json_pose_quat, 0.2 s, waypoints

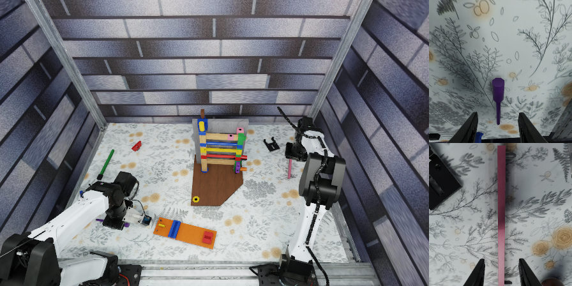R 466 -421 58, 25 -8 -96, -27 -96 1, 40. L 177 304 55, 3 22 -98, -98 18 1, 46. Camera -122 -53 875, 64 0 -77, 0 -100 0
{"right": {"position": [0.466, -0.421, 0.058], "rotation": [0.025, 0.982, -0.135, 0.130], "gripper": 0.040}, "left": {"position": [0.177, 0.304, 0.055], "rotation": [0.083, -0.635, 0.764, 0.074], "gripper": 0.046}}

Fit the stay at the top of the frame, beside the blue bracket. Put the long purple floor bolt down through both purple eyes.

{"right": {"position": [0.476, -0.424, 0.043], "rotation": [0.025, 0.981, -0.138, 0.135]}, "left": {"position": [0.183, 0.306, 0.038], "rotation": [0.096, -0.633, 0.766, 0.063]}}
